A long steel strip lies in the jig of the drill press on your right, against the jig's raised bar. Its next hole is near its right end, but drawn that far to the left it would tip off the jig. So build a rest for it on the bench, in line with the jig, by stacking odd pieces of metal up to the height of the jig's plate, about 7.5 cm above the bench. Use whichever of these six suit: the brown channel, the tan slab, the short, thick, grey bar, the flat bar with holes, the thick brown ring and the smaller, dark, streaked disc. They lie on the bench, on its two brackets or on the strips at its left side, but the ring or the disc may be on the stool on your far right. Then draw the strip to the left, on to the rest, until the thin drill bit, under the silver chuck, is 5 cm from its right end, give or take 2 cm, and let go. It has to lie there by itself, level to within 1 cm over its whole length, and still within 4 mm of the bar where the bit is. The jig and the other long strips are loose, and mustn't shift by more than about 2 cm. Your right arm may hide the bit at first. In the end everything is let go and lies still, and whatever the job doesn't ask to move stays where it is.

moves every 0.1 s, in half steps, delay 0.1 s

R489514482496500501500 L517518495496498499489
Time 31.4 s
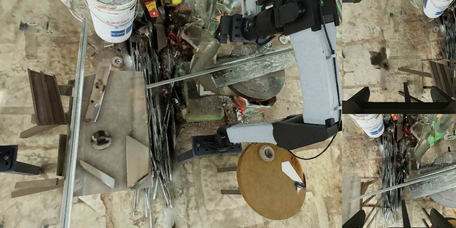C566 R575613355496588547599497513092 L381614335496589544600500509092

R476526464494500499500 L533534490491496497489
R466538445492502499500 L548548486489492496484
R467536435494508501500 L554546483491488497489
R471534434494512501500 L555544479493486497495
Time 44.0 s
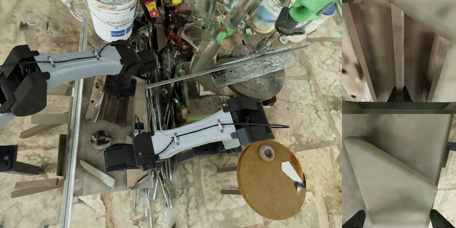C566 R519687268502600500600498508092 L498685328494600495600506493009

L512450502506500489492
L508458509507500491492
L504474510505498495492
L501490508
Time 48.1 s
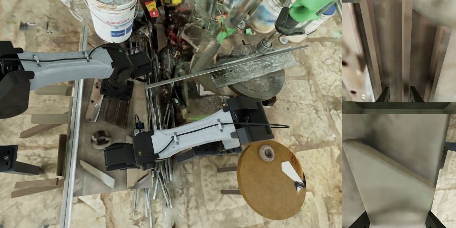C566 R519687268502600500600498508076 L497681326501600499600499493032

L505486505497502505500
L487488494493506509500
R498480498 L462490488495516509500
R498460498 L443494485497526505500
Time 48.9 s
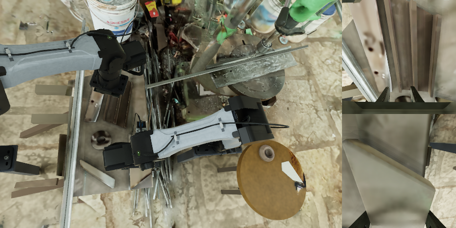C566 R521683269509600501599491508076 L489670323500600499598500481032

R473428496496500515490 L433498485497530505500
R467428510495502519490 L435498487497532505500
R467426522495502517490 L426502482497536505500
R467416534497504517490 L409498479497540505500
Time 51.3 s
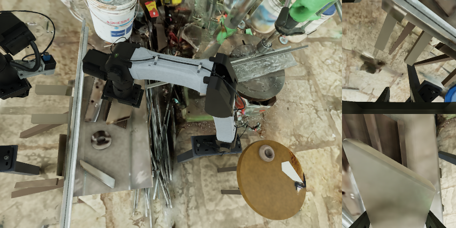C566 R502673317506600497598494482076 L433655311501600503558502419032

R478484528504500510490 L489520486491506506500
R483486517504498510490 L491520485489504506500
R485488509504498510490 L492520487491504506500
R488492504503496508490 L494516491492502503500
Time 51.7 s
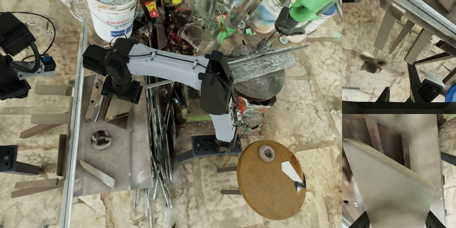C566 R501675321506600497598493480076 L432656311500600502557501418032

R490498504503496508490 L497512494494502501500
R494504503503498506490 L499508496
R498508502 L500506498
R502506500 L500504500
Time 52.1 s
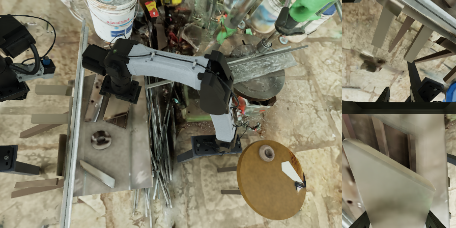C566 R500676321504600497598496481076 L431657310499600500556501417032

hold
R500494502
R498492502
R498492502
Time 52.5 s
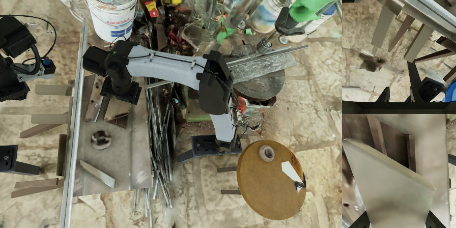C566 R500677321504600497598495481076 L431657310498600499556500417032

R500492500
R500490500
R498488502
R496486503
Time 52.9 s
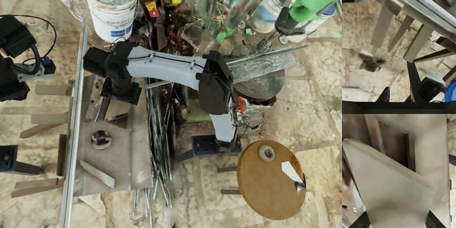C566 R501678321505600497598495481076 L431657310499600499556500417032

R496486503
R503490508
R510496512
R516502511
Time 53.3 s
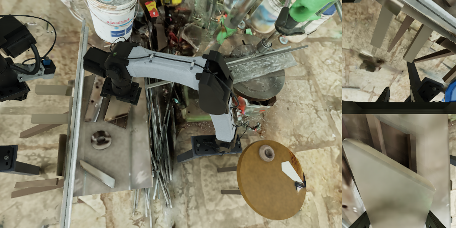C566 R501679321504600497598496481076 L431657310499600499556500417032

R516504511
R515506506
R516510499
R514508498
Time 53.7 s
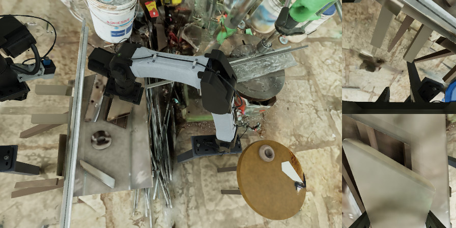C566 R502681323503600499598497482076 L431657310499600499556500417032

R514506498
R510506498498500498517
R510506498498500498517
R508506499498500498515
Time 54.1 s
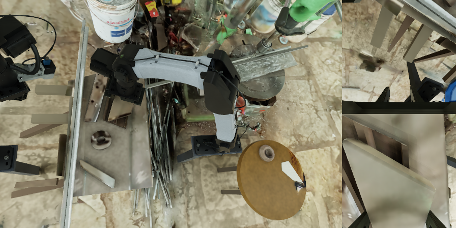C566 R503680323501600499598499482084 L431657310499600499556500417032

R510514496
R509520494497500492500
R507518495497500494500
R506516497
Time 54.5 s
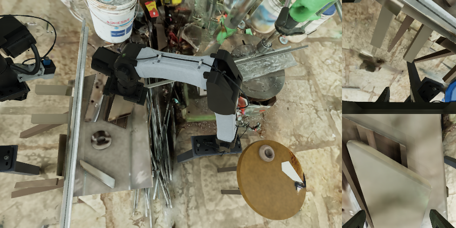C566 R504679323500600499598500482091 L431657310499600499556500417032

R506516497
R496492499
R486468502
R478446500
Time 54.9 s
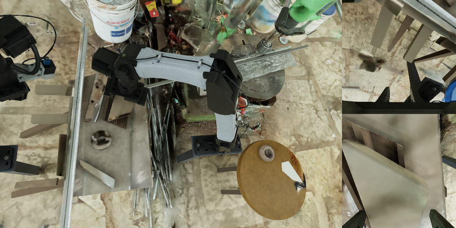C566 R505679322503600499598497482091 L431657310499600499556500417032

R471434495501498506500
R464454466501490504500
R458474440501484504500
R458488434501482504500
